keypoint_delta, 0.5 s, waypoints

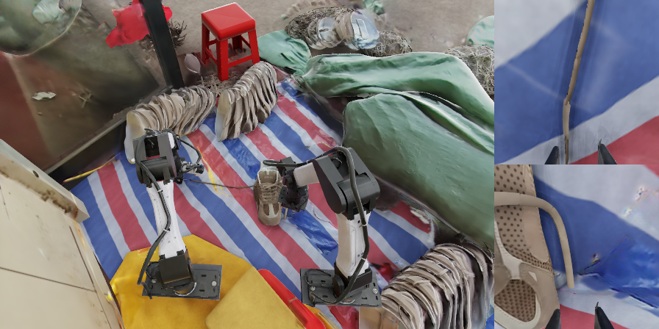R 160 940 396, 2 100 1, 93 -1 -35, 22. L -293 990 548, 0 100 -9, 2 -9 -100, 27. Camera 1011, 0 85 53, 100 0 0

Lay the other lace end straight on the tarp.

R492535501501501495492501497 L496389498512505514495499525
